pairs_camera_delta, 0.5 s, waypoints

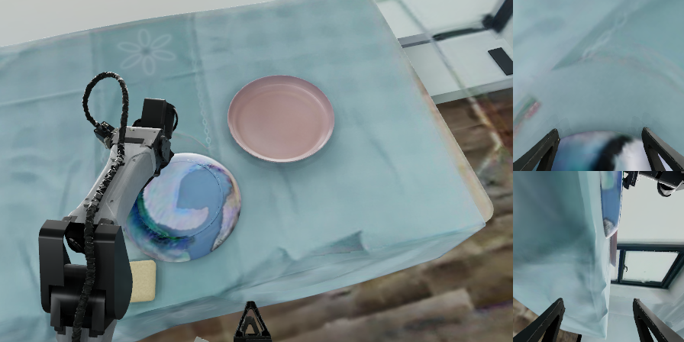R -11 268 763, -4 -78 63, 4 -63 -78, 75. L -263 1 901, -44 17 88, 56 -72 41, 89. Camera 809, 0 -48 -88

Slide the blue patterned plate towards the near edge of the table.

R: position x=+8 y=-5 z=-6 rotation rx=+2.5 ry=+1.8 rz=-2.5 grip=-1 | L: position x=+70 y=+46 z=-20 rotation rx=-3.5 ry=+3.7 rz=-1.7 grip=+1
